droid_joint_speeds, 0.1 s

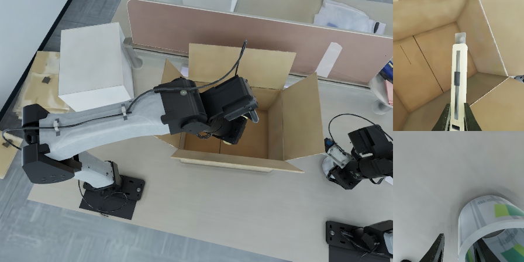R joints 26 75 40 -52 -2 -22, 179 -307 39, 4 6 -100, 75 -66 -1, 39. L joints -62 91 89 -58 -3 -45, 191 58 220, 28 -42 -86, -34 -89 32, 18. Camera -36 107 749, 35 8 -93, 21 -98 0

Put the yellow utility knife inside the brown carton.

[0.00, 0.00, 0.00, 0.00, 0.00, 0.00, 0.57, 0.21, 0.14, -0.20, 0.07, 0.12, 0.46, 1.00]
